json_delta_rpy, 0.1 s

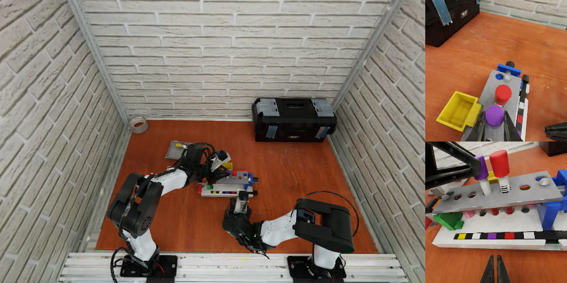R 236 -8 52, 91 18 -38, 9 -97 -24, 3. L 335 18 117, 22 -86 -47, -95 -29 9, 19. Camera -118 80 895, 62 0 -78, 0 -100 1

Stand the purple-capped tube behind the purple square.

{"right": {"grip": 0.03}, "left": {"position": {"x": -1.5, "y": -0.3, "z": 0.2}, "rotation": {"roll": -0.1, "pitch": 0.3, "yaw": -0.2}, "grip": 0.00}}
